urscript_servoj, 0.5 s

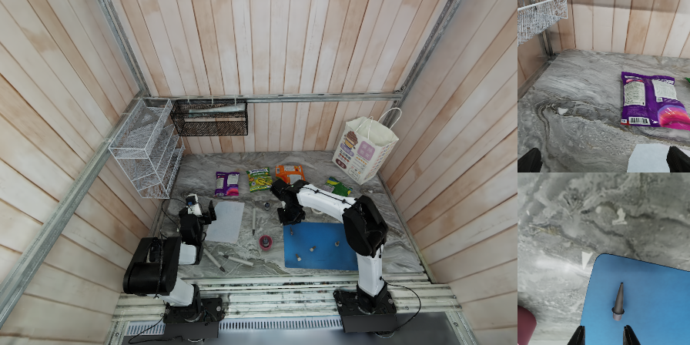R joints 39 115 87 -60 0 30, 299 -66 64, 0 2 -100, 14 -99 -2, 29. L joints -1 89 14 62 -5 -4, 375 315 119, 97 7 -23, 8 -100 5, 94. Camera -117 61 905, 64 -1 -76, -3 -100 -2
servoj([0.6761, 2.0144, 1.5236, -1.0499, 0.0063, 0.5318]) # right
rq_move(177) # right
servoj([-0.0136, 1.5465, 0.2509, 1.0788, -0.0852, -0.0625]) # left
rq_move(0) # left

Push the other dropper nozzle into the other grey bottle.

servoj([0.6217, 2.1222, 1.6220, -1.2011, -0.0695, 0.5560]) # right
rq_move(173) # right
